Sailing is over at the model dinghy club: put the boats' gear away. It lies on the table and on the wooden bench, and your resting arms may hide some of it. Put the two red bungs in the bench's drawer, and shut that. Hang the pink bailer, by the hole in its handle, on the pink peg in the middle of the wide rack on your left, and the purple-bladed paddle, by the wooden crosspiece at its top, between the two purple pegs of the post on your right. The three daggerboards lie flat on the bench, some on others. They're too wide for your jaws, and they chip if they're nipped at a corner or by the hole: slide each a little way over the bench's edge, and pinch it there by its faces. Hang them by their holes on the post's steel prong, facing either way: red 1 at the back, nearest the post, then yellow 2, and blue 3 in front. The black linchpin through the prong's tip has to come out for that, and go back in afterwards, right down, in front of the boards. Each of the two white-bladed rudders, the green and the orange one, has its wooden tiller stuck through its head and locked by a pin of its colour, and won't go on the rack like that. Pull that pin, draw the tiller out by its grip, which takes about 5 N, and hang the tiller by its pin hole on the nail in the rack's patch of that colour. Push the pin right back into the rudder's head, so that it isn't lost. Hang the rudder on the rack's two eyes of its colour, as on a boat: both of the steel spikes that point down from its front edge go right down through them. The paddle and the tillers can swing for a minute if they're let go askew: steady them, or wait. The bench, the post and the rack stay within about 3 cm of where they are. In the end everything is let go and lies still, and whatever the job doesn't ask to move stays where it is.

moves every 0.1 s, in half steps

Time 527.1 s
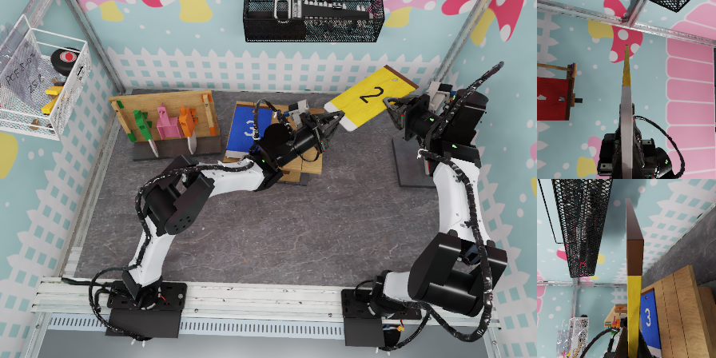C561 R569652390448524582532595493004 L545659386584476548469405507006

L500498498500500498520
L500500498500500500516
L502508500
L502512500
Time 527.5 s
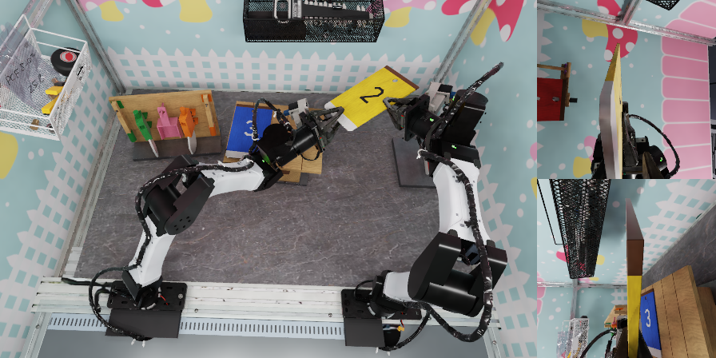C561 R569653390448524582531595493005 L545657385584474548467406505023

L502512500
L498514498
L492516494496500504500
L479522487494500504500
L467528479494500506500
L457526472494500506500
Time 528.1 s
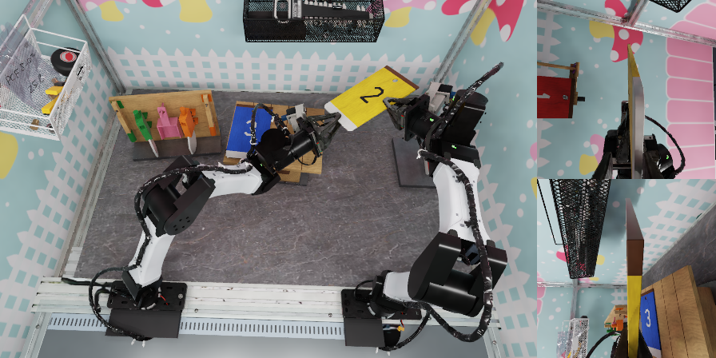C561 R569653390448524582532595493005 L543662384584476548469405507023

L451504470
R502500498502500496497 L457494476
R504504498506502492497 L465492482
R512516497511504481497 L475494489
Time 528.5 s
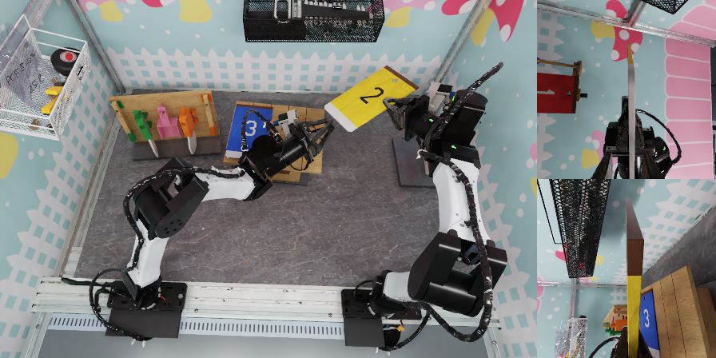C561 R570654390448524582533594493005 L538663381584476549469405506023

R518526495517508471497 L482496491
R526530493522512463497 L486494493
R532526495528514455497 L486494495
R536524496532516451497 L488496495
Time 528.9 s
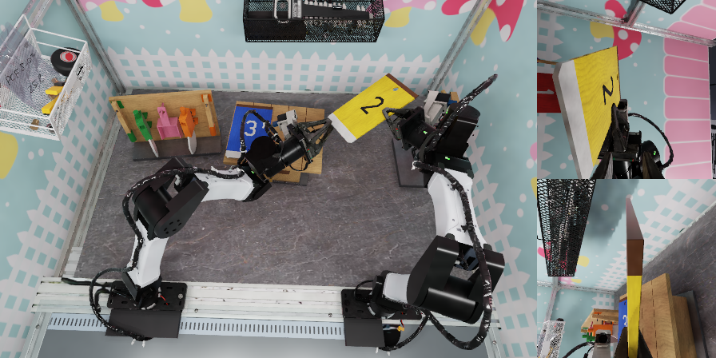C561 R572661388455526586547588498005 L538663381584475549468405506023

R540522498532518449497 L488494495
R540522498532518447497 L488496495
R542520498532518445497 L488496495
R542518498532518445497 L488496495
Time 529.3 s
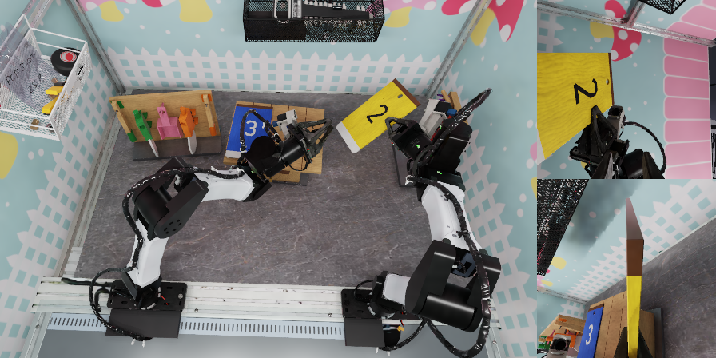C561 R576669387466525591566575503005 L538663381584475549468405506023

R544518498530520445497 L488496493
R544518500527520443497 L488496495
R544516500527520443497 L490496494
R544518500525520443497 L494500496
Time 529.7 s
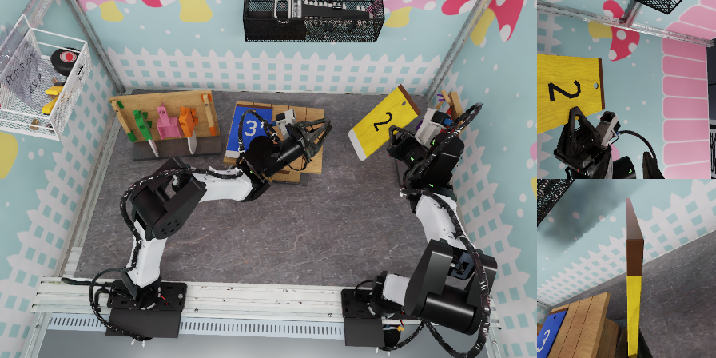C561 R581676386479523595582557504005 L537662380583475549468405506023

R544522498525522443497 L494502496496502504500
R548530502523522443497 L494502496496502504500
R552540504521522443497 L494502496496502504500
R556550507519524443497 L494504496496502504500
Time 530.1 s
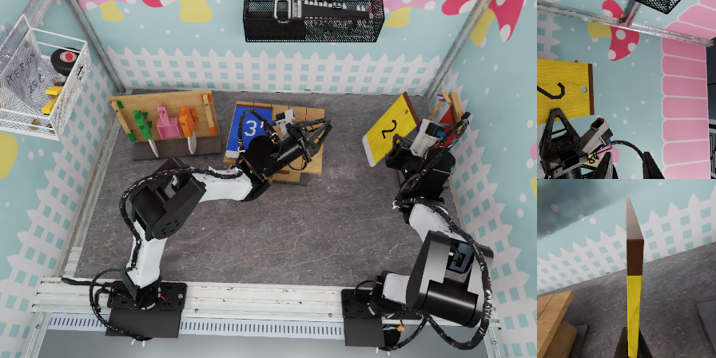C561 R586685385492520598594534501005 L537661380583475549468405506023

R556550507517524443497 L496506496496502504500
R548522506518518455497 L498506498496502504500
R546508506518516459497 L498508498494502504500
R546500506518516463497 L498510498494502504500
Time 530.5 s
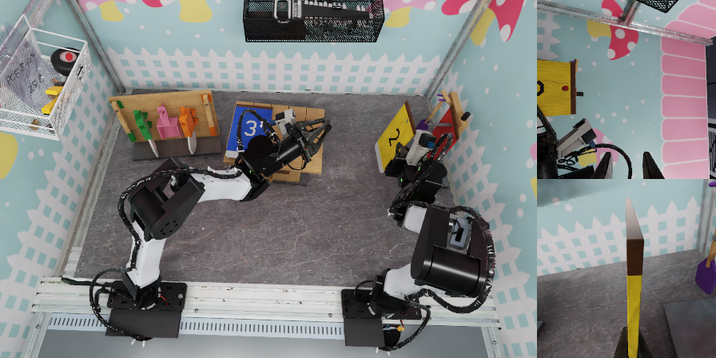C561 R592693386502517599599515495005 L537661380584474548468405506023

R540510504515514467497 L498510498494502504500
R540514500509512474497 L498510498496502504500
R538504498509510480497 L498510500496500504500
R536496498509510484497 L498510500496500504500
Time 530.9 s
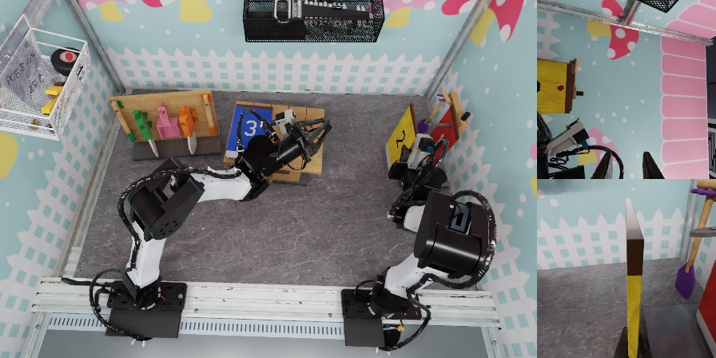C561 R597696386508513599600504491005 L537661380584475548468406506023

R526498499507508488497 L498510500496500504500
R524500499504504492497 L498510500
R524502499502504496497 L498510500496500504500
R526502499 L498510500496500504500
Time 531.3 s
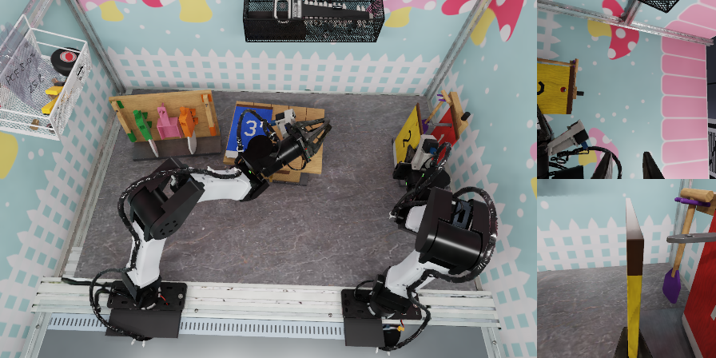C561 R601696386512511599599501488005 L536661380584475548468405506023

R518502501 L498508500
R512500503 L500504500
R510498504
R508498506
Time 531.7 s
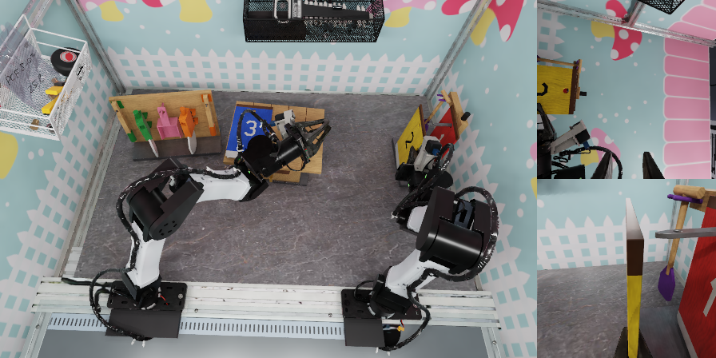C561 R603697385512512599599501488005 L536662380584477549469405507023

R508498506
R506496506
R506494506
R504494506
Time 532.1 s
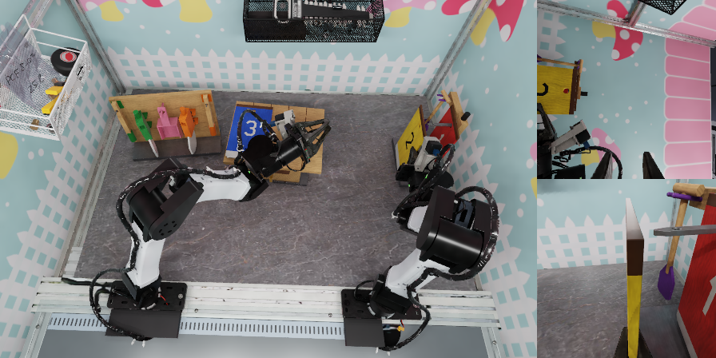C561 R603697385512512599599501488005 L536662380584477549470405508023

R504494508
R506494508
R506494506
R506494506
R504494508
R504494508
R506494508
R506494508
R504494508
R506494508
R506494508
R506494508
R506494506
R506494506
R504494506
R504494506
R504494506
R504494506
R504494506
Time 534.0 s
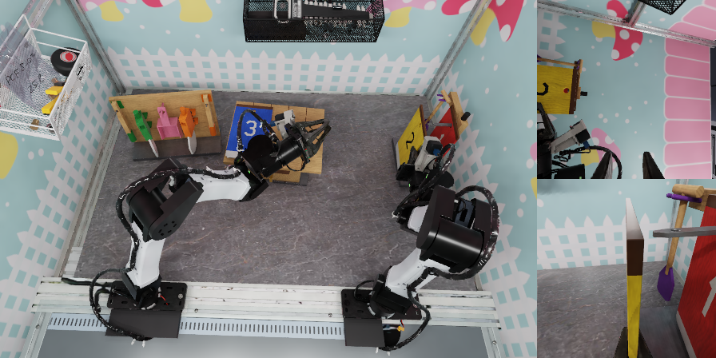C561 R603697385512511599599501488005 L536662380584477549470405508023

R502496506
R502496504
R502498502
R502498502
R504498504
R506496504
R510496504502502498497
R512496505
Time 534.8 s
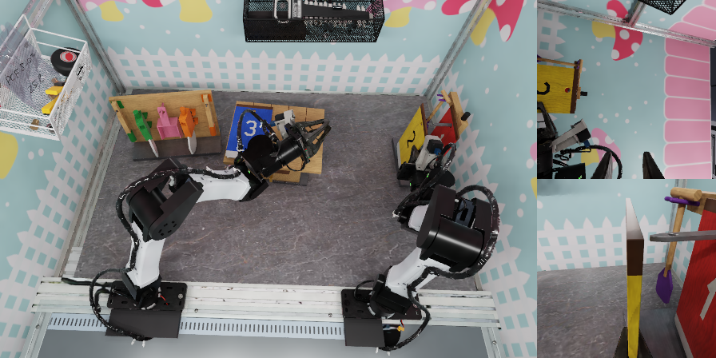C561 R604696386512511599599500488005 L536662380584477549470405508023

R510498506
R508498504
R506496504
R504496504
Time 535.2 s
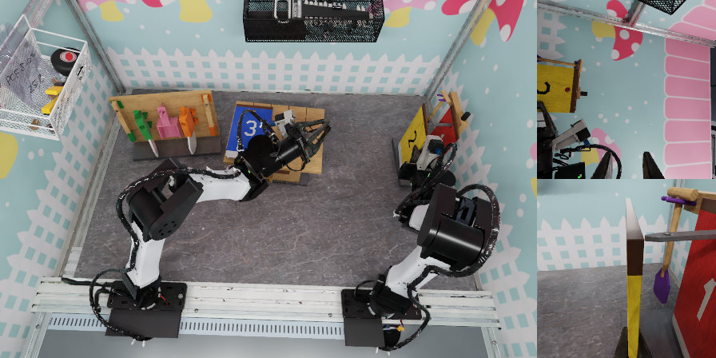C561 R605697386513511599599500487005 L536662380584477549470405508023

R504496504
R502498502
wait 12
R502500500
R504500500
R508500500
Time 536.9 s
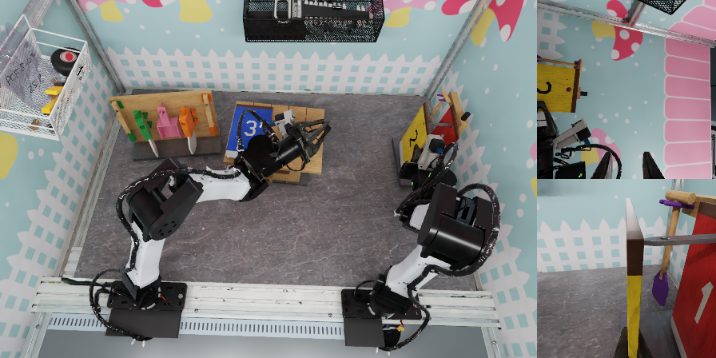C561 R605696386513510599599500487005 L536662380584477549470405508023

R508500500
R510500500
R510502500
R510504500
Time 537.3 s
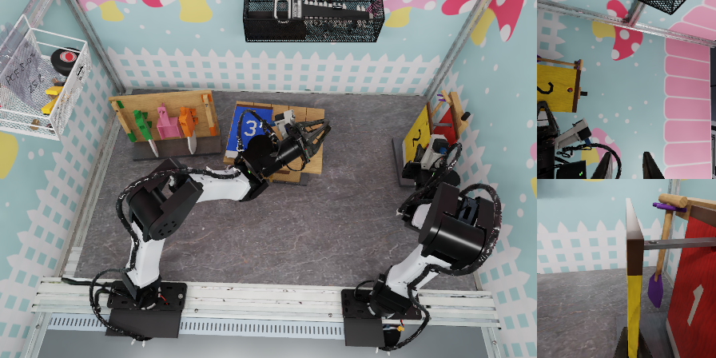C561 R608696386513509599599499487005 L536662380584477549470405508023

R510504500
R508504500
R506502500
R504504500
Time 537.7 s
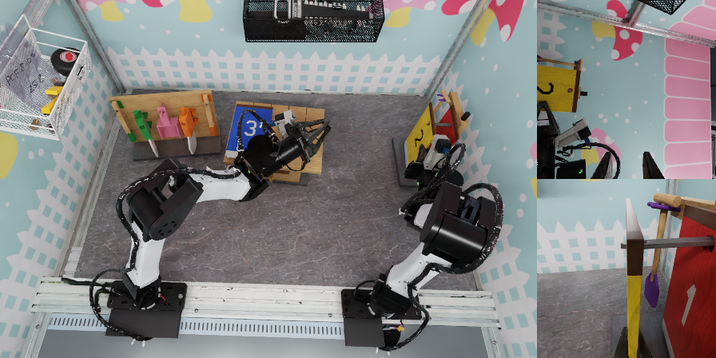C561 R609696386513509599599499487005 L536662380584477549470405508023

R504504500
R502504502
hold
hold
